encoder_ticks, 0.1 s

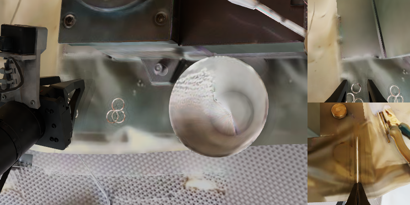R joints -48 74 21 -8 -22 -37, 222 -372 22, 58 -7 -81, -10 -99 2, 1. L joints 1 72 19 0 6 8, 279 223 30, 60 -9 -80, -16 -99 -1, 33. Camera 151 -200 722, 14 39 -91, 6 -92 -39
1504,2895,2292,1957,1803,1627,1,2055,2865,2267,2049,2116,2135,33

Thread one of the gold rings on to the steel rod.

1504,2890,2291,1952,1811,1631,0,2054,2866,2266,2045,2114,2133,32
